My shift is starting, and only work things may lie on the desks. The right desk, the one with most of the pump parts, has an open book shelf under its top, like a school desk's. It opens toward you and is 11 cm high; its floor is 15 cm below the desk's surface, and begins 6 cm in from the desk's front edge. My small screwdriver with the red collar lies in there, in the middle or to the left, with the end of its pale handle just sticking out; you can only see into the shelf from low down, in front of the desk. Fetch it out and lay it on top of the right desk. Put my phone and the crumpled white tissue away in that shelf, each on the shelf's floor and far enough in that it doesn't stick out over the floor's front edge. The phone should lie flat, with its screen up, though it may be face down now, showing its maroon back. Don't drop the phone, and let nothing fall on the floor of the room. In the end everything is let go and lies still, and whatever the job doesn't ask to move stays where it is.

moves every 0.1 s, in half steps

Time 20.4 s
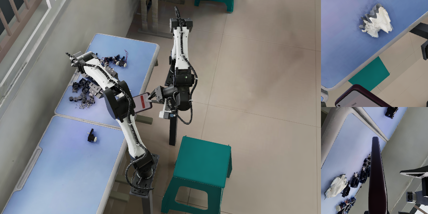C554 R484825499411546497459419459011 L443819514539588527562454563093

R552500482479494508490 L507554507494556524500
R552508482482494508490 L506552508494556524500
R549514482482496508490 L505554510494558524500
R550516484480496506490 L503554511494558524500
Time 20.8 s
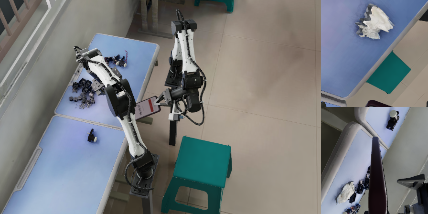C554 R494828496411546491461416461011 L445822517534592520581461544093

R549518485480496506490 L505554513493558526500
R548520487482496505490 L505554513493556526500
R546524488482496505490 L503552514493556526500
R545530493483498504490 L501554517493556526500
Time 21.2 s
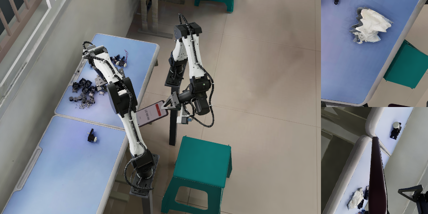C554 R502833494412545485462414464011 L448825520527595513593470521093

R545534493483498504490 L499554521494556527500
R544538497482498502490 L499554521494558527500
R542540498482498502490 L500552524495558526500
R538544503482500499490 L497550527497558527500
